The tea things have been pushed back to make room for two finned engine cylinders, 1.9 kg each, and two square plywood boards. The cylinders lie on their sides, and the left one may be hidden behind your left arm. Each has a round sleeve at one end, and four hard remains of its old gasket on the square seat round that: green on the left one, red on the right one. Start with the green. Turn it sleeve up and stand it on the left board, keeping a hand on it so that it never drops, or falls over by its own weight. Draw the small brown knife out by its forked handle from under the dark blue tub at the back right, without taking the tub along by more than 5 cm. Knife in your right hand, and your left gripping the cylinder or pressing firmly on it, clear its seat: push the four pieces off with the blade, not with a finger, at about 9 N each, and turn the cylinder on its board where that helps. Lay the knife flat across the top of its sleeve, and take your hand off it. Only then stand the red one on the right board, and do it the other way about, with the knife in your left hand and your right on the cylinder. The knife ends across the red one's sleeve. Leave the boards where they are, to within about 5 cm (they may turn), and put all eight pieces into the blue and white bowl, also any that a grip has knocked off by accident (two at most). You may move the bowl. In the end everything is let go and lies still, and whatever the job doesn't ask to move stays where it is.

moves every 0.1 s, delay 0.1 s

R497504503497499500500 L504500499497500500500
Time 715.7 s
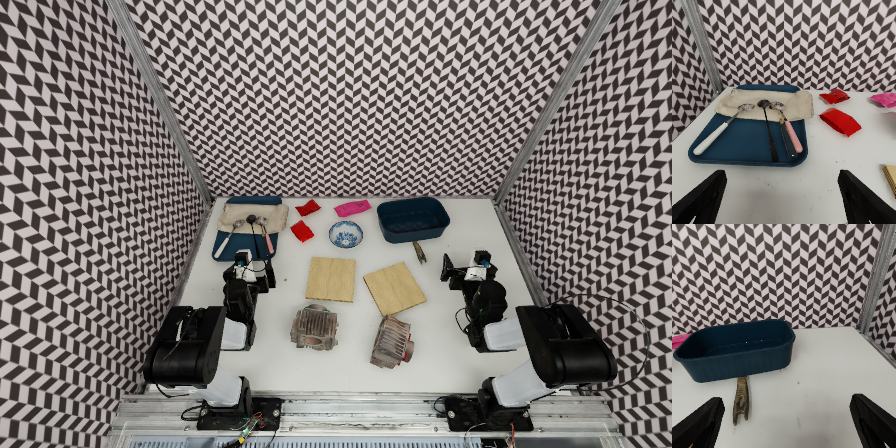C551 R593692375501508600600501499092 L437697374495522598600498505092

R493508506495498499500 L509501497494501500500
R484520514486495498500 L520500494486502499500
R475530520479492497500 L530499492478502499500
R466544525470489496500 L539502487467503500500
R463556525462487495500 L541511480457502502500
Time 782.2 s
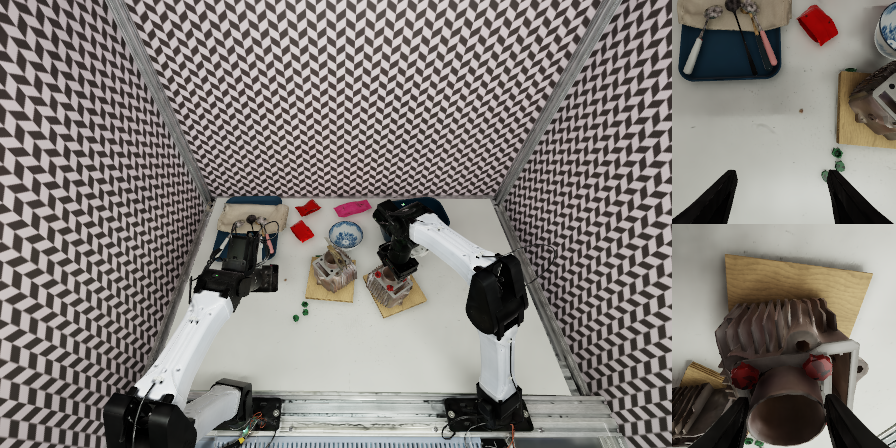C551 R541701362498600503549503413054 L447684355502584554600499499075

R518509505499501497500 L554492513505484505500
R520509507499501497500 L558489515508478505500
R520509506499501496508 L558489516512473505500
R520509506500501495500 L555489516515470505500
R520509505500501494529 L552489516518469504471
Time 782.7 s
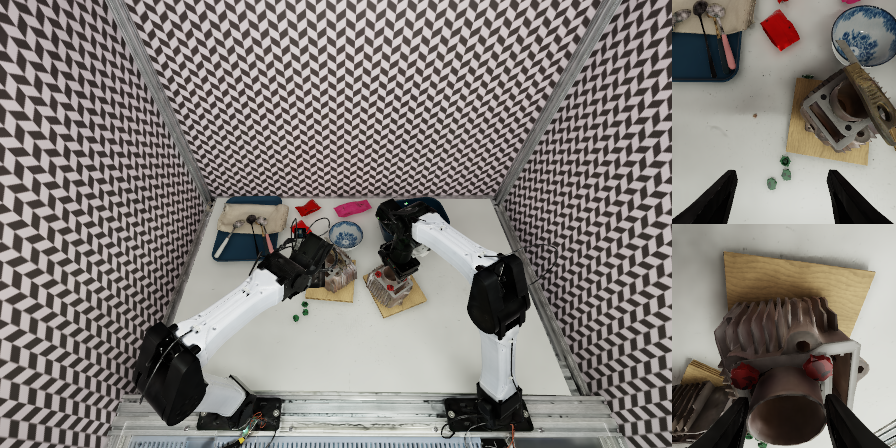C551 R541701362495600502549504413054 L478685359492583555600504508075

R520509505500501493529 L551489515521470504471
R517503503500501494516 L542492516521472503485
R510498498499500495500 L534495515521475503500
R506489496498499496500 L513499514516480504500
R505481495498499496500 L498501512512485504500
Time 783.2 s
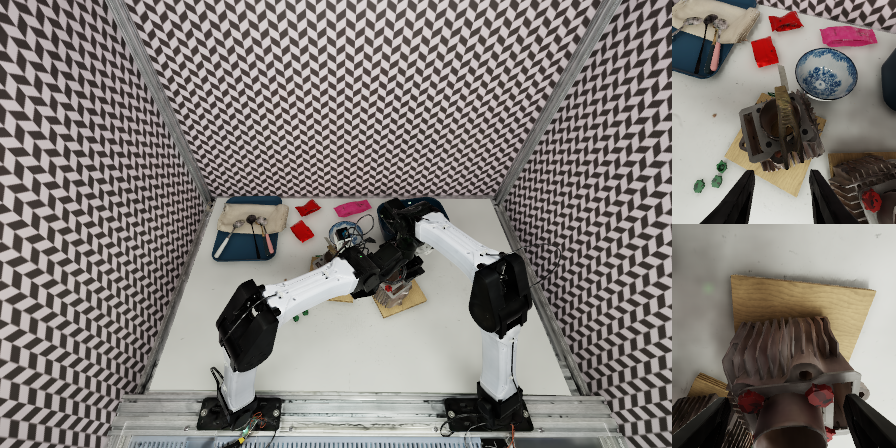C551 R545702365497600504547505412082 L504687365474571565593501536046

R504479495498500496500 L489498507508490505500
R505484492496500496500 L490494504505494505500
R507493490495500496500 L492493503504497505500
R507498490495500496500 L493494503503498505500
R506501491495500496500 L493496502502498505500
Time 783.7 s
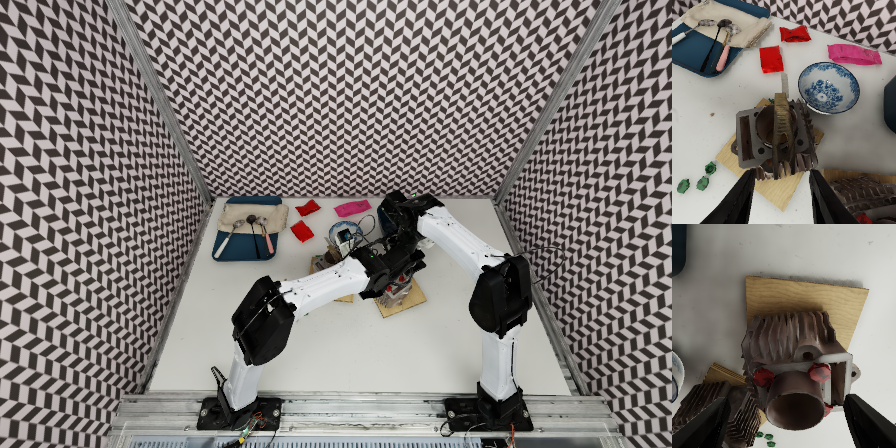C551 R544696366497600506548507412082 L504687366468567567590498545046

R505501492496500496500 L494496501502499505500
R505501493496500496500 L495497501502499504500
R504500494496500497500 L496498501501499504500
R504500495497500497500 L498499501
R503500496
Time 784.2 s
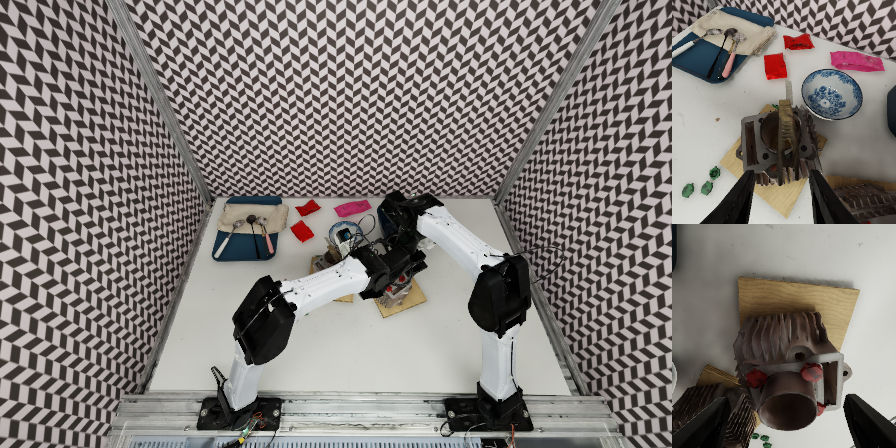C551 R545696364499600504548504412082 L503686367465564568589500546046

R502500497
hold
hold
hold
hold
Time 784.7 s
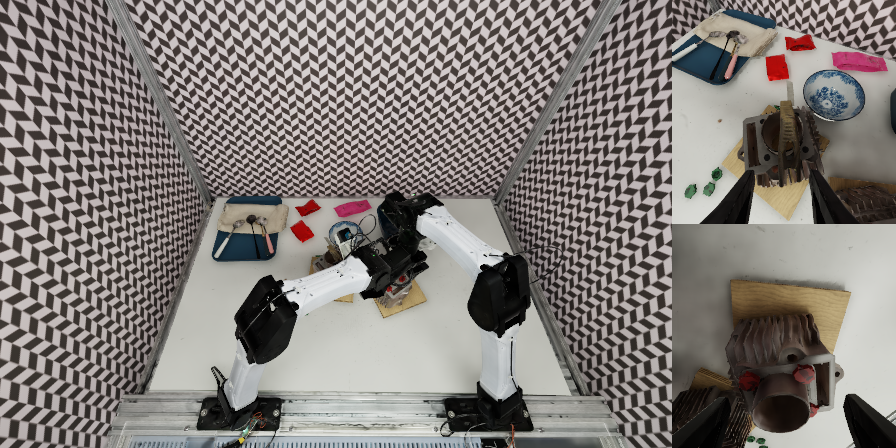C551 R546696363501600502548502412082 L503686367464564568589501546046

L499504505
L499508510
L497513514500499499500
L495518517
L495520515
L496521512498500501500
L498519509
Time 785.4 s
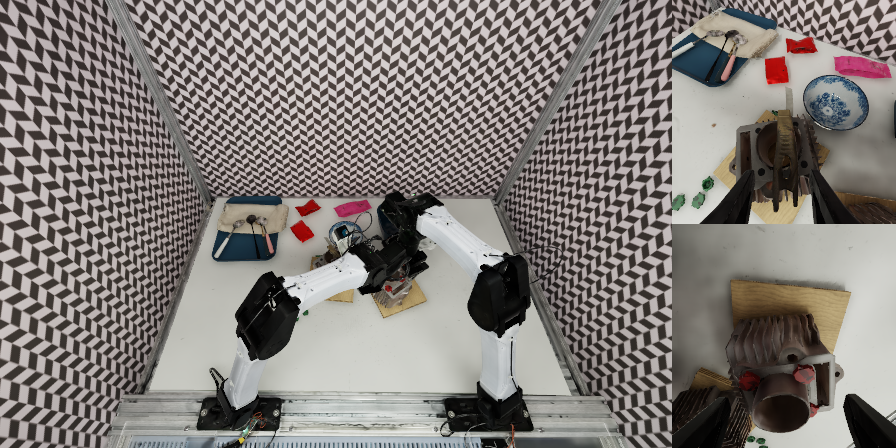C551 R546696363501600502548502412082 L501689372463563568588499548046

L498518507
L498514504
L498512502
L499510501
L498510500
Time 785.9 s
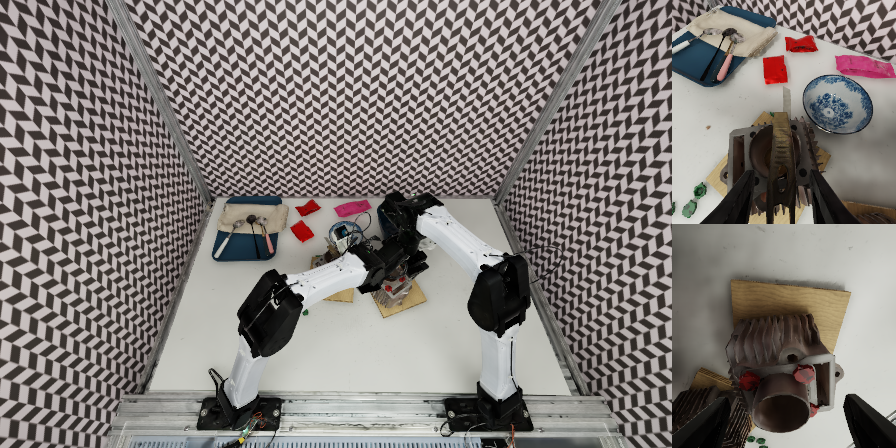C551 R546696363501600502548502412082 L501692374463563568587499548046

L498510500
L498510500
L498509500
L499506500
L500504500
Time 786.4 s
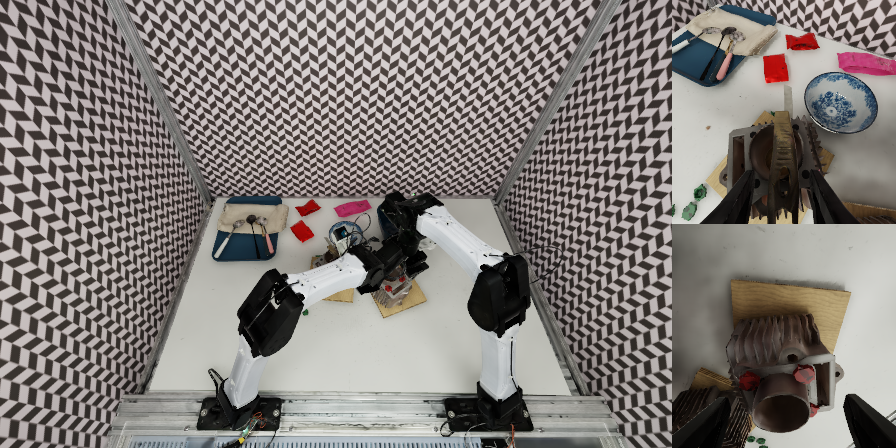C551 R546696363501600502548502412082 L500693374462563568588501548046

hold
hold
hold
hold
hold
L500500499500500500463
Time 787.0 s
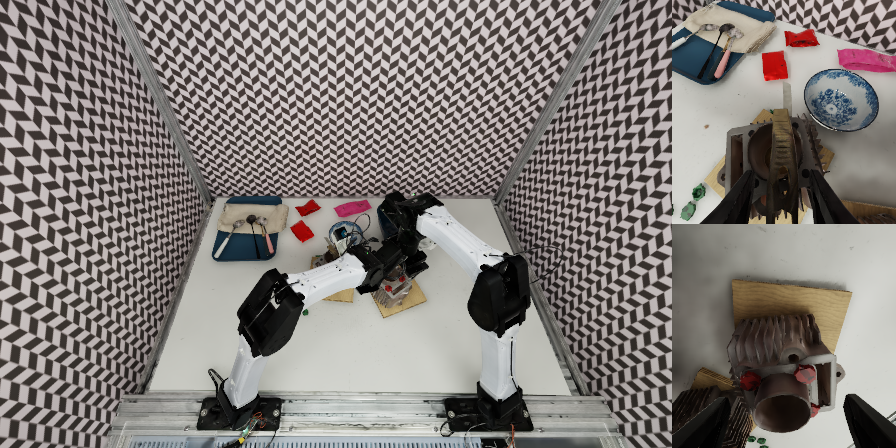C551 R546696364500600502548502412082 L501694374463564567588501547046

L500500499500500500463
L500500500500500500481
L500500500500500500486
L500499500500500500486
L500500500500500500486
L500492500
L500485500
L501474497500501500490
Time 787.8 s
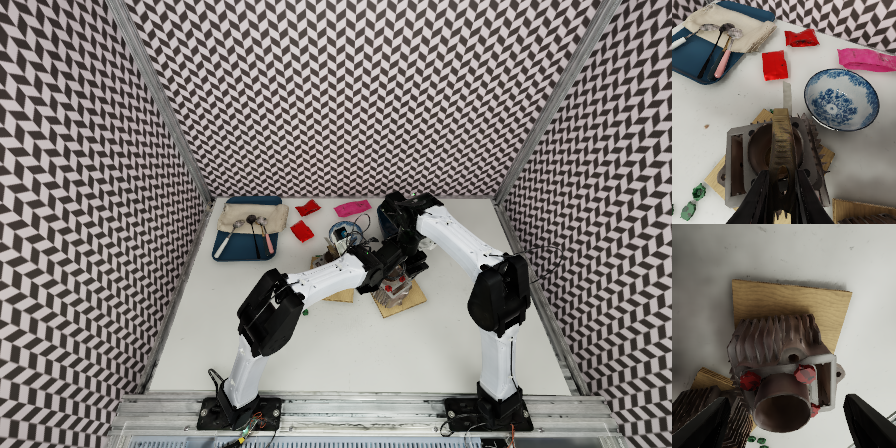C551 R546696364500600502548502412082 L500694374463564567588501547024

L502463496501503499490
L506464486500510499490
L508467474499516500490
L513472458497527500490
L521478447496535500490
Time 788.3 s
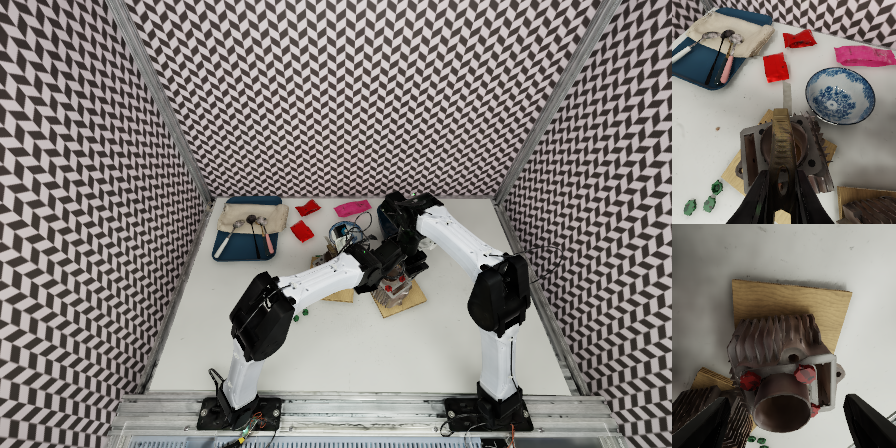C551 R546696364500600502548502412082 L500689369467566567592506540024

L526486443495541498490
L529491444495544496490
L530495446495545494490
L531497446496546493490
L534499451497545491490
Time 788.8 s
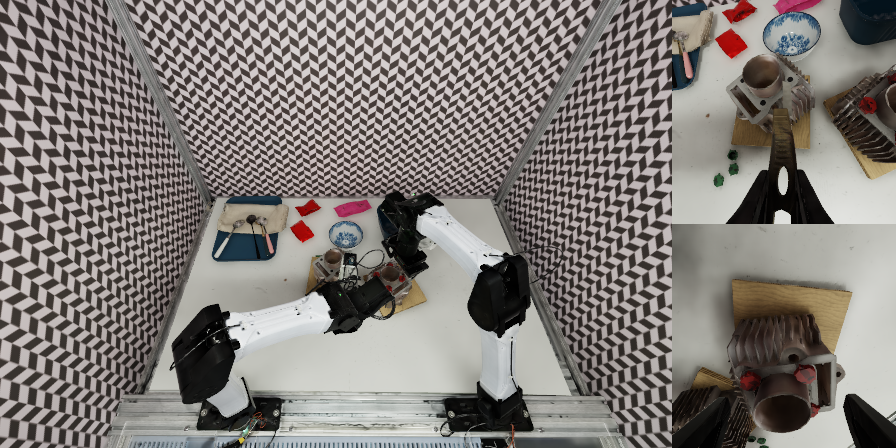C551 R546696364500600502548502412082 L504690345500574568599510490024

L535500455497543490490
L535499473499533490490
L534496487500524490490
L529490496502515491490
L522487499503509491490
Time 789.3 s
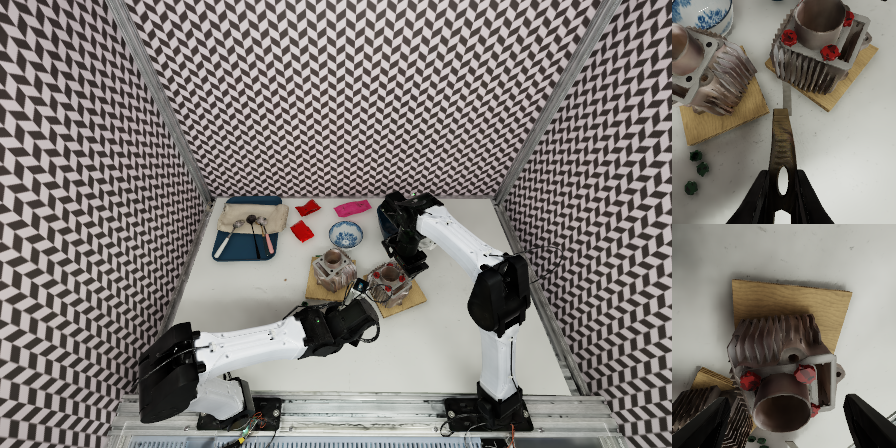C551 R546696364500600502548502412082 L510696332528578556587504450024

L516487499503505493490
L512489500502503494490
L511489500502502494490
L511489500502502494490
L509489500502502495490
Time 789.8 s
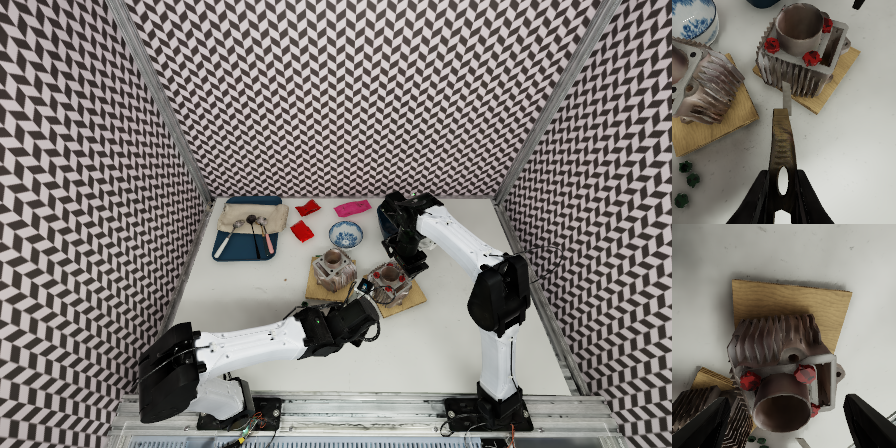C551 R546696364500600502548502412082 L512695331533577555584502446024

L506491500501501496490
L504492500501501497490
L503493500
L502494500
L502495500
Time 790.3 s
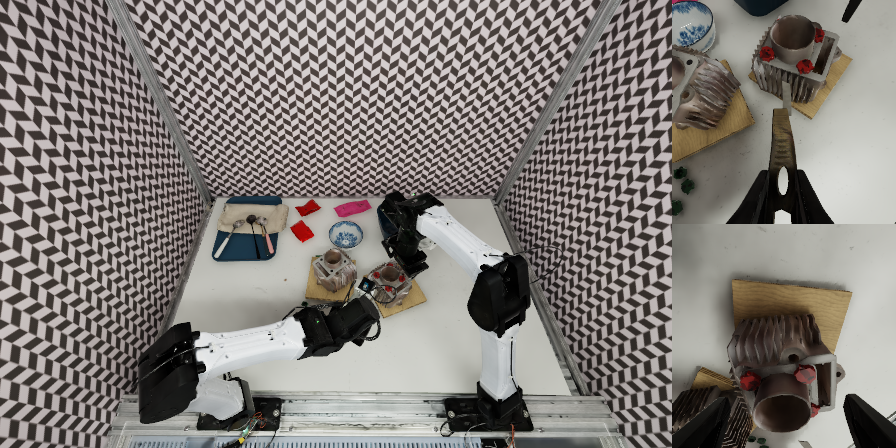C551 R546696364500600502548502412082 L514694332535576555584501445024

L501496500
L501498500
L501498500
hold
hold
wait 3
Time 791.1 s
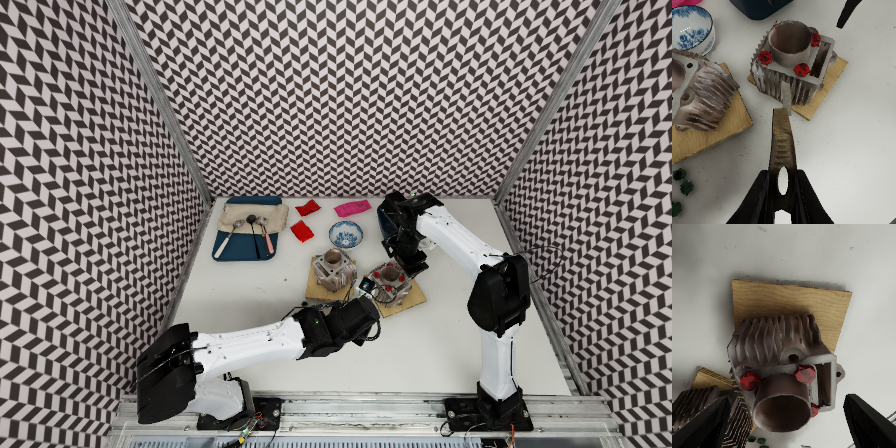C551 R546696364500600502548502412082 L514693331537575555584500445023

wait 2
R493501498500497500500 L503500506
R487502496500494500500 L506499511499499501490
R479504493500490500500 L510500517
R473506491500487500500 L512506521497499503490
R479511494500489500500 L506515517497500504490
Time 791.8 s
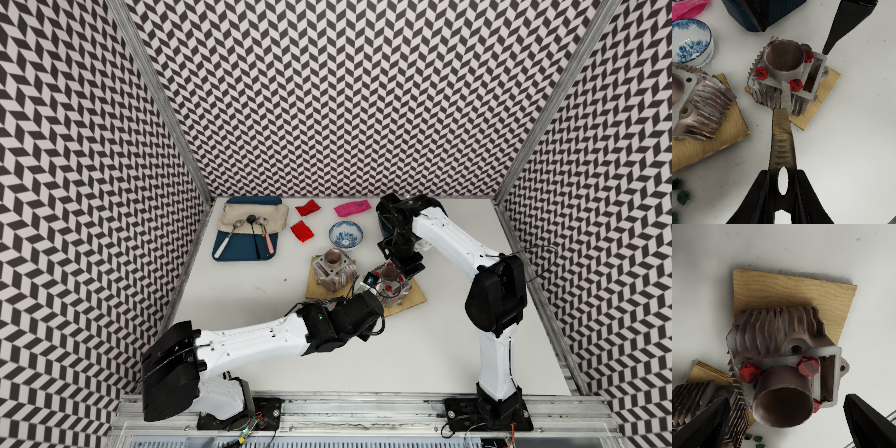C551 R543696362500600502552501415082 L518689334538573556584498445023

R488517498501493500500 L503519511497500504490
R496518501501496501483 L499516504498501503490
R500520500500498500483 L499513503
R500513501500498500490 L498510503
R499507501 L497511503
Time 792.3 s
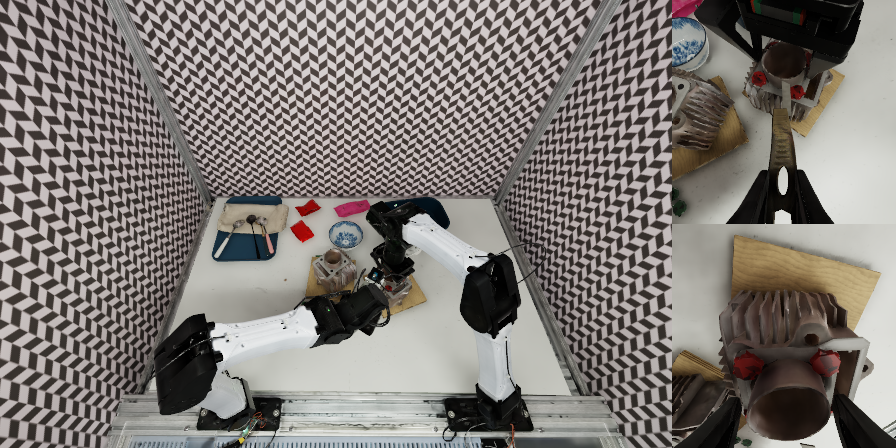C551 R538702361500600502558502418066 L520691337537575555583499445023

R500505500 L496511503
R501505498 L496511503
R501505498 L496511503
R501505498 L497511501
R501504498 L497508499
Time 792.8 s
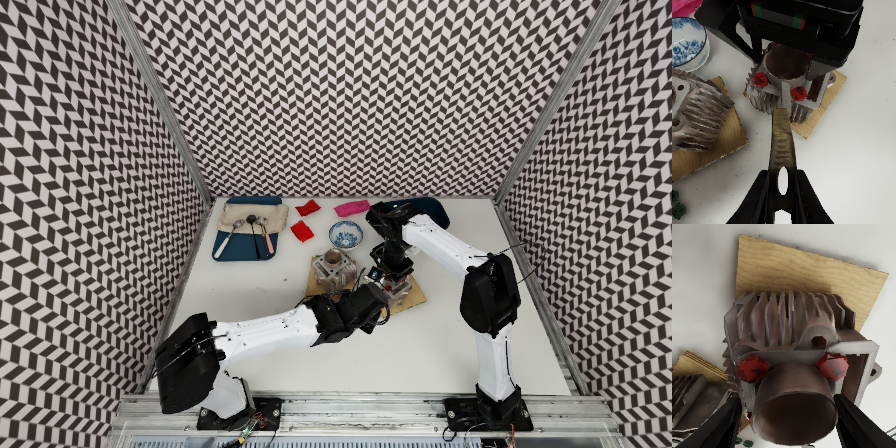C551 R538702362500600503558503419065 L520693338537575555583499445023

R501503498 L498504499
R501502499
hold
hold
hold
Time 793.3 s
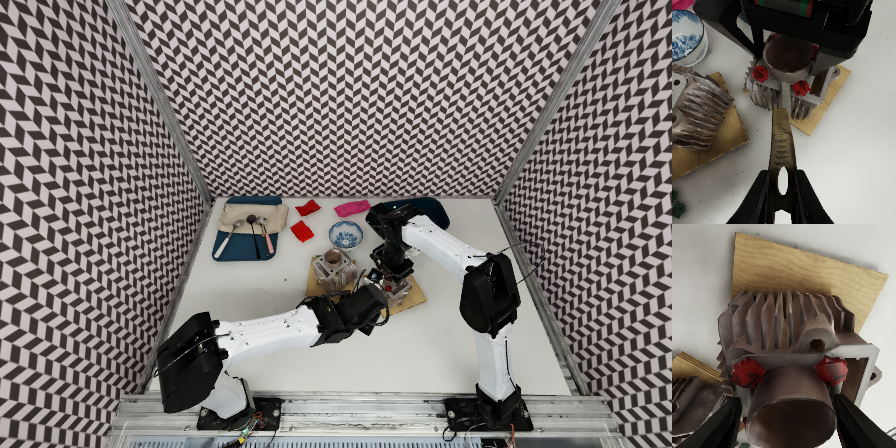C551 R538703361500600502559502419065 L519694338536576554583500445023

R500500500500500500477 L500506500
R500500500500500500477 L500513501
R499499501501500501488 L501516498498501501490
R499499502501500501488 L503515495496503501490
R499500502501500501488 L510509490496506499490
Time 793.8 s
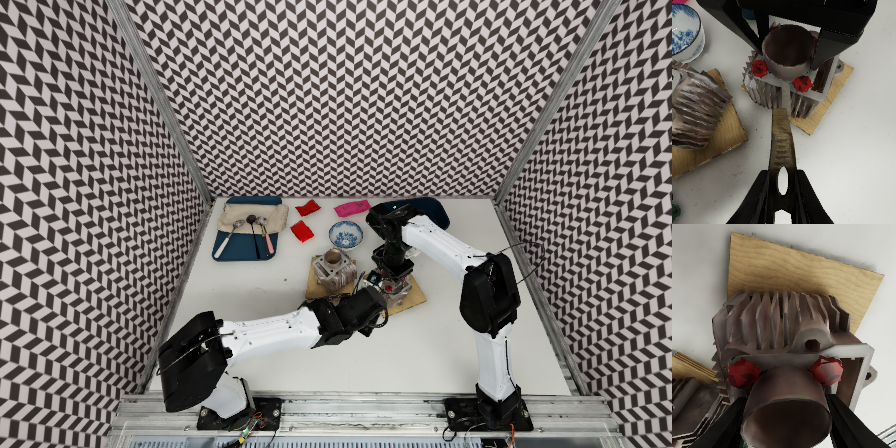C551 R539703361501600501559500419055 L519697338536576554583499445023

R498499502 L516506485495508498490
R498499502 L528501475493515494490
R498499502 L541496465491521490490
R498499502 L554489453489529485490
R498499502 L567482440488537480490
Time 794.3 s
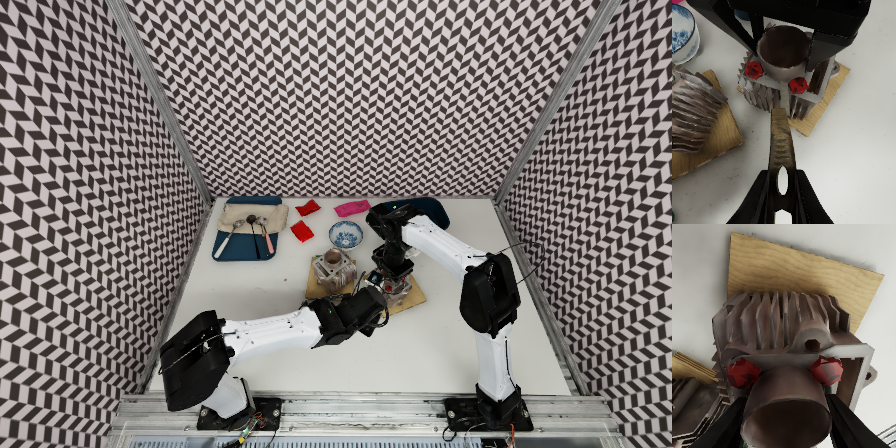C551 R539703361501600501559500419055 L520697338538576553583498444023

R498499502 L571479436487539479490
R498499502 L574477432487541477490
R497493504503498502490 L550474449491530484490
R496486506505494504490 L517473479497513491490
R497483508507481504490 L492469497502502497490
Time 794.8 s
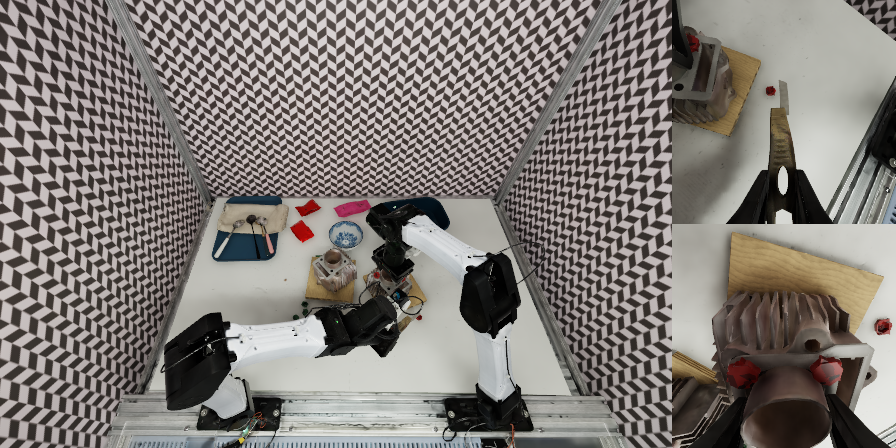C551 R539703361501600501560500420055 L536695321562573527559479422023

R498479510508467504490 L475464504504496501490
R502479511507453503490 L458471516507491505490
R506479513507444502490 L447484527508487509490
R509479515508438502490 L443498532509485512490
R510479517508436502490 L440510530508485515490
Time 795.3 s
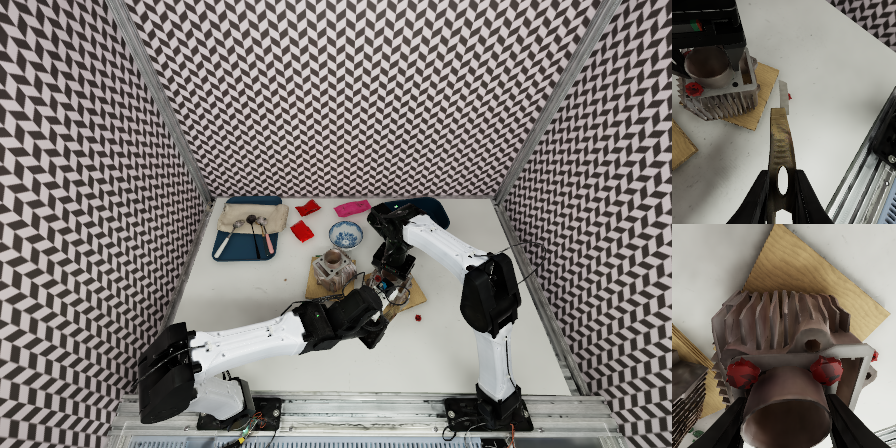C551 R541703362499600500586500450055 L526686326559572536564484425023

R507479516508434502490 L452511521506488514490
R502479514508433503490 L464505515505492510490
R499482511507434503490 L480500508504496506490
R496484508506436503490 L488498503503498504490
R496490505504448503490 L493497500502499503490
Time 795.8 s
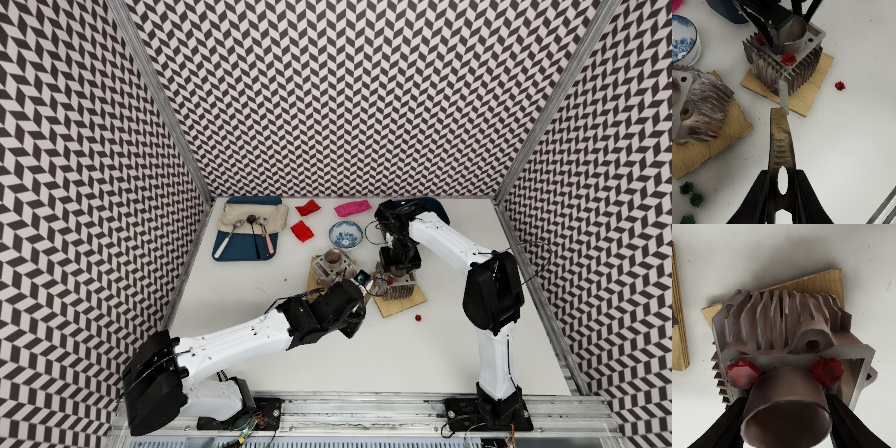C551 R546703366500600499598500520055 L512690333545576546574496433023

R496496502501460502490 L494497500
R495496501501473503529 L495496499
R495495501501482503529 L496496499
R496495500500490503520 L497496499
R498495496499495502500 L498496499
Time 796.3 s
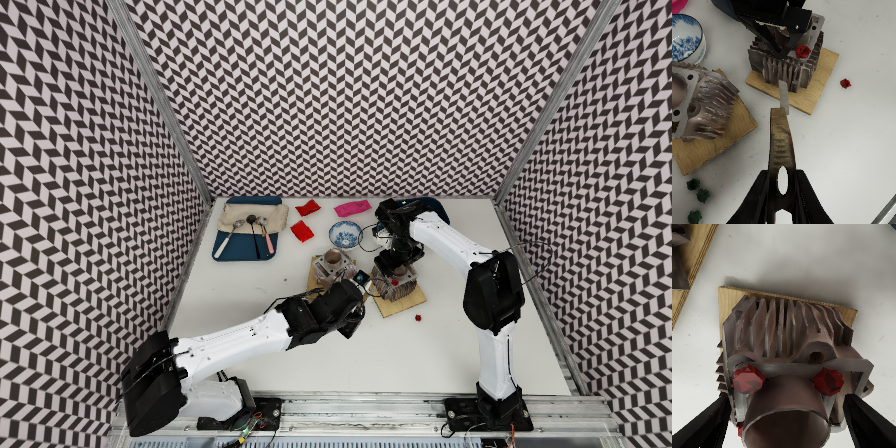C551 R545703369499600501584500555082 L510690333543577547575499434023

R498495495499497502500 L500497500
R498495495499498502500 L501498500
R496488493 L502498500
R494480491498499500500 L502498500
R493475490498509500500 L501498501
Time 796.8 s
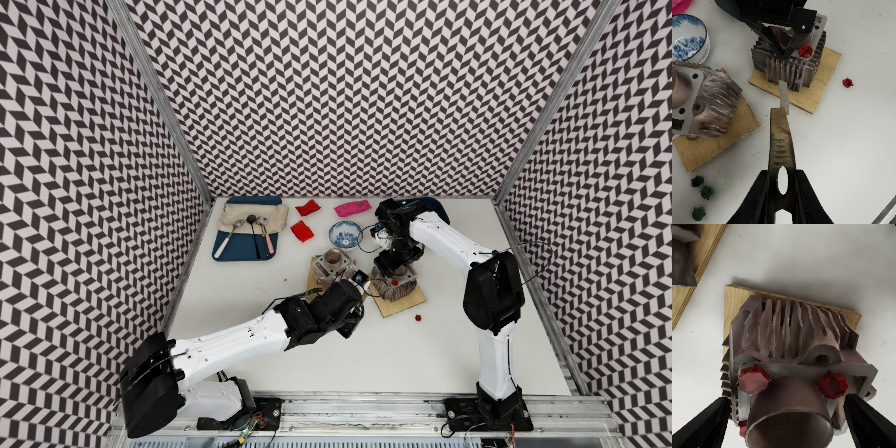C551 R545703369498600500582502557082 L510689333542577548575499434023

R491473490499518500500 L501498501
R495484490498537500500 L502498501
R499491490497553499500 L502498500
R501494493497565499500 L502498500
R501494496498571500500 L501498501
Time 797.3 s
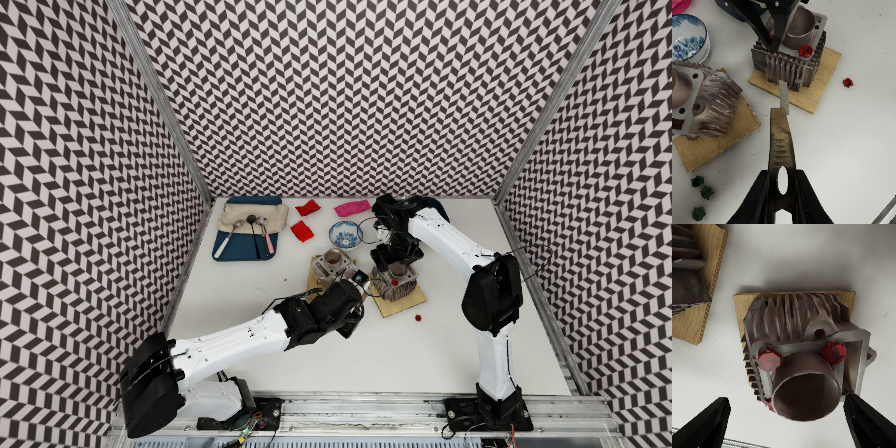C551 R542697367497600501596502529082 L510689333542577548575499434023

R500496497499575500500 L501499501
R500499497499576499500
R501500497499576499500
R501502498499575499500
R501502498499562499500
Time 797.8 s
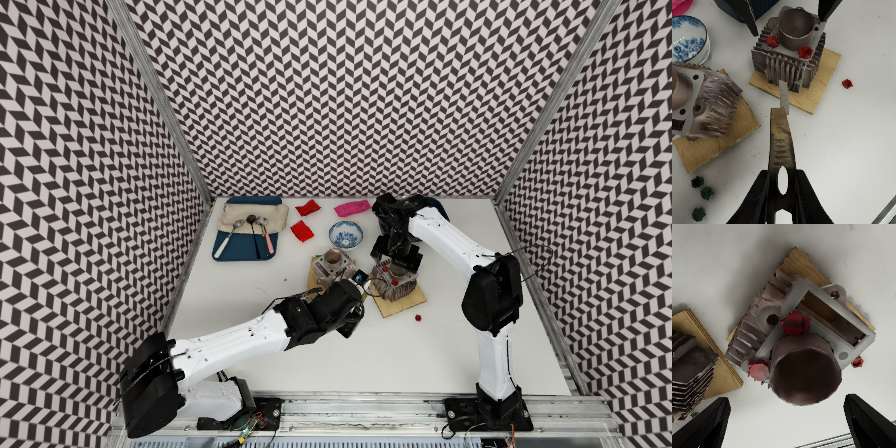C551 R542696364498600503585503447082 L510689334543577548575499434023

R501502498499549499500
R501502498499532499500
R502502498499520498500
R502502498499512498500
R502502499499507498500
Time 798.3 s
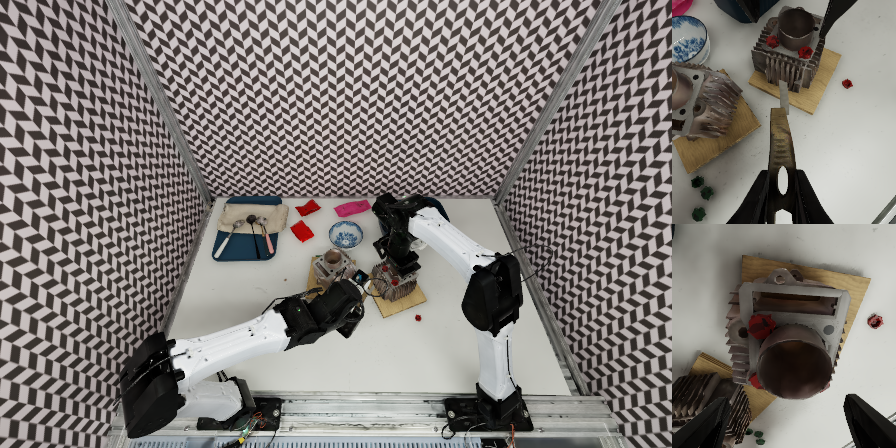C551 R541696364499600503552503415082 L510689334543577548575499434023

R502502499500505498500
R502502499500504498500
R502502498500503498500
R502502499
R502501499
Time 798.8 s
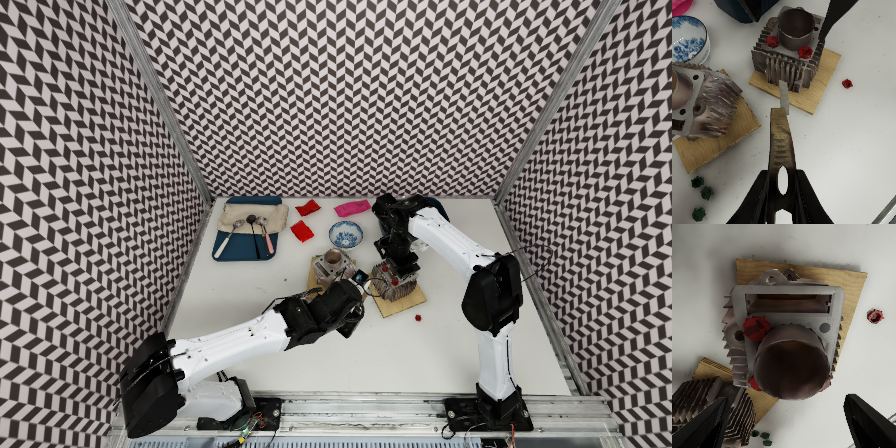C551 R541697363499600502547503412082 L510689334543577548575499434023

hold
hold
hold
hold
hold
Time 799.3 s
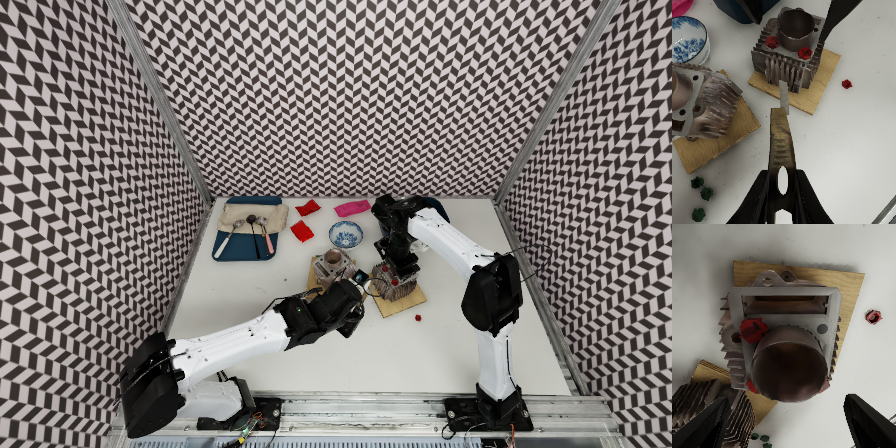C551 R541697363500600503547502412082 L510689334543576548575499434023

hold
hold
R507500503 L506502506
R514500506500502500500 L512503512499501500490
R514507507 L521505520499502500490
R511513507 L525505526499503500490
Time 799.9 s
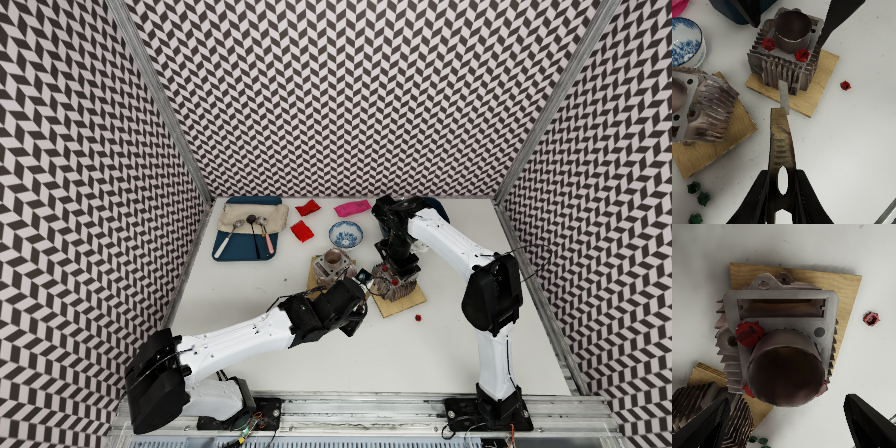C551 R542698363501600502547501412082 L512690335543577547575499433023

R507515506501500501482 L526505528500503500490
R502513506502499502482 L525505526500504499490
R501505507503499502491 L517508518
R501501506503500502500 L510511511
R501498506502500502500 L504509505
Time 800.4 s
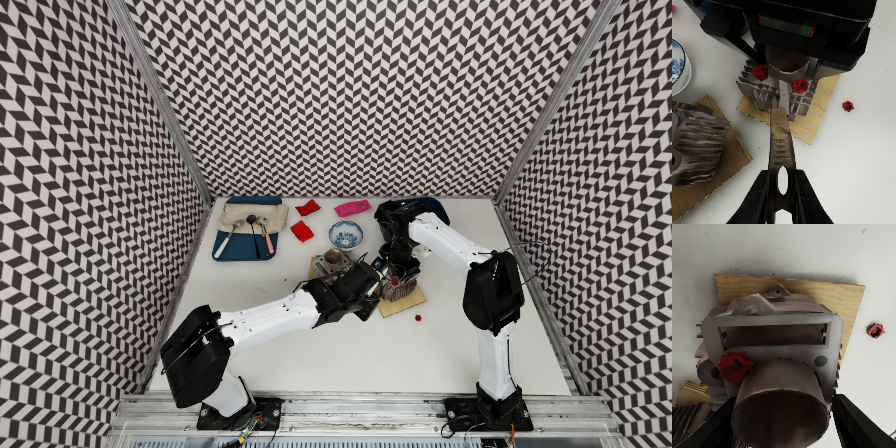C551 R544704363502600500546499411065 L522693344544577545572499431023

R501498506 L501506503
R501498506 L499505502
R501498506 L498505502
R501498505 L498505501
R501498504 L498505501
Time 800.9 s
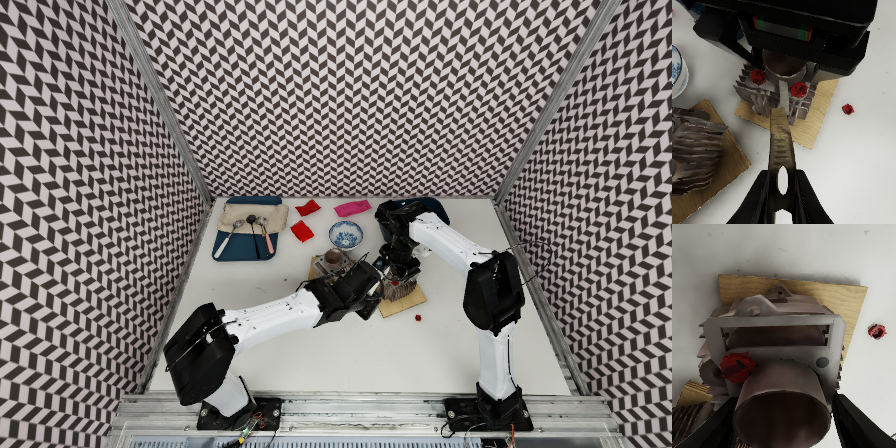C551 R544704364502600502546501411065 L523693345545577545572499430023

L499505500
R500498498 L499505500
R499498497 L499504499
R499498497 L499502499
R499499497
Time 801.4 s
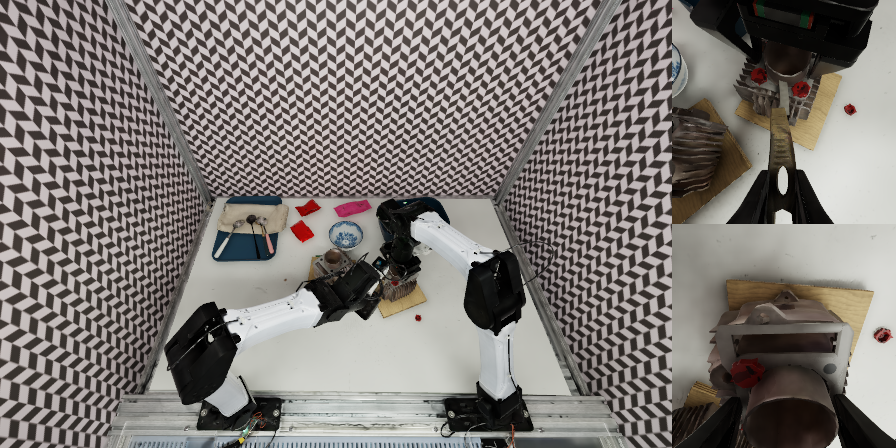C551 R545704365501600503546502411065 L522694346545577545572499431023

R499498498
R499498498
R499498498
R500499498
R500499498
R500499499
R500499499
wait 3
